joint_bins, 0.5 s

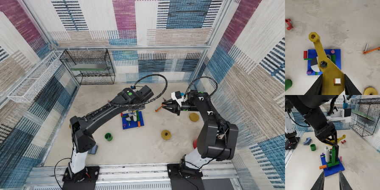R joints -11 94 74 -77 -82 -97, 307 -193 253, 17 97 -15, 98 -17 -1, 23. L joints -53 120 125 -76 -26 -58, 342 -23 204, 50 5 -86, 15 -99 3, 34. Camera -45 -60 794, 62 -1 -78, -3 -100 -1

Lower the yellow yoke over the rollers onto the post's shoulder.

128 128 128 128 128 128 66 128 130 129 127 127 128 0
